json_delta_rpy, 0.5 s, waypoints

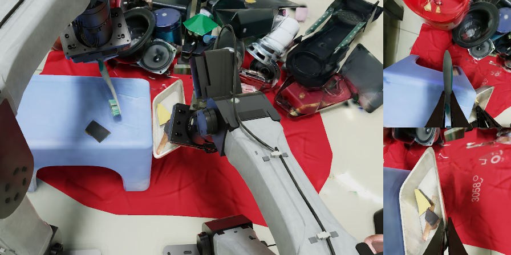R 222 -100 110, 42 16 -90, -9 -97 -22, 7. L 327 57 198, 27 -1 -96, 25 -97 8, 10. Camera -117 -3 711, 50 -15 -85, -8 -99 13

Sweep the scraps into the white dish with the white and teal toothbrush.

{"right": {"position": {"x": 0.0, "y": 0.0, "z": 0.1}, "grip": 0.00}, "left": {"position": {"x": -46.8, "y": 66.2, "z": -0.2}, "rotation": {"roll": 0.3, "pitch": -2.2, "yaw": 15.9}, "grip": 0.00}}
